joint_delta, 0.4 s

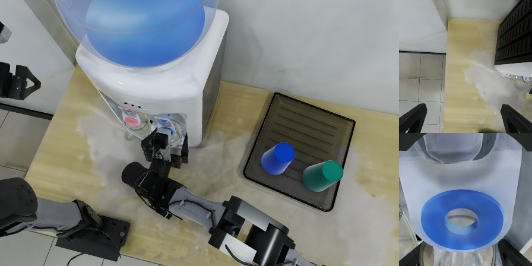R joints 74 138 88 23 72 26, 299 154 81, 99 -1 -16, -1 -100 2, 86. L joints 41 91 110 -88 18 36, 272 485 296, 44 -1 -90, 3 -100 2, 92. Camera 58 14 806, 34 8 -94, 22 -97 0

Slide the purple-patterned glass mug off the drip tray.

R499500500524479486499
